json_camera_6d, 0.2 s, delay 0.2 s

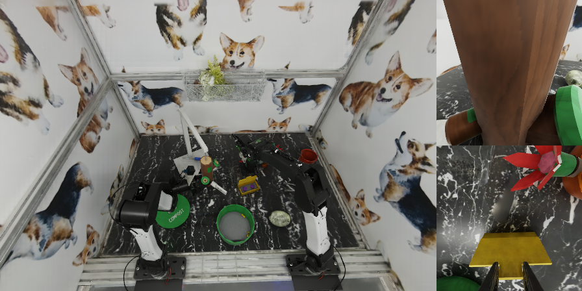R 149 144 932, -2 56 83, 95 -25 19, 26. L -54 153 877, 92 -24 30, 38 69 -62, 50. Camera 893, -1 -66 -75
{"right": {"position": [0.149, 0.144, 0.932], "rotation": [-0.315, -0.791, 0.525, 0.949, -0.251, 0.192], "gripper": 0.026}, "left": {"position": [-0.054, 0.153, 0.877], "rotation": [0.055, -0.682, -0.729, 0.382, 0.689, -0.616], "gripper": 0.050}}

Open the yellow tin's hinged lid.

{"right": {"position": [0.152, 0.146, 0.933], "rotation": [-0.312, -0.763, 0.566, 0.950, -0.241, 0.198], "gripper": 0.023}, "left": {"position": [-0.054, 0.153, 0.877], "rotation": [0.053, -0.683, -0.729, 0.381, 0.689, -0.617], "gripper": 0.039}}
